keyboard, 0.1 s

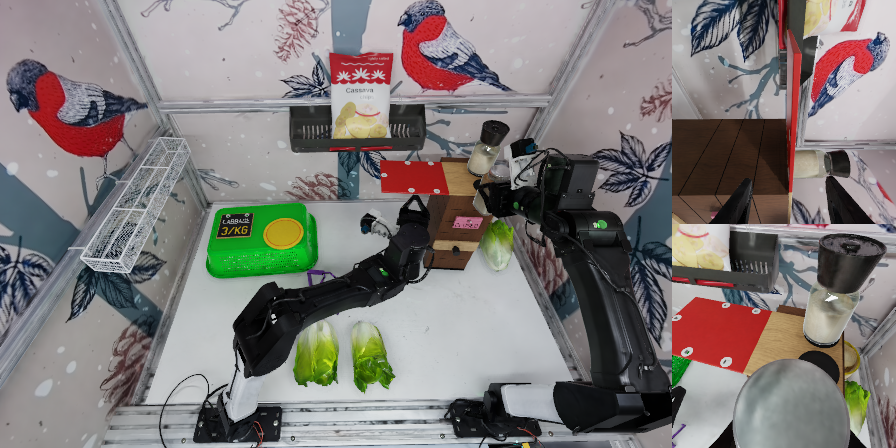R 348 475 517, -15 45 88, 98 -1 18, 49. L 184 552 531, 25 0 97, 0 -100 0, 51. Camera 884, -1 75 66, 100 1 0

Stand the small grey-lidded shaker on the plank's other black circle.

R> d2 r4 w6 i1 e1 x44
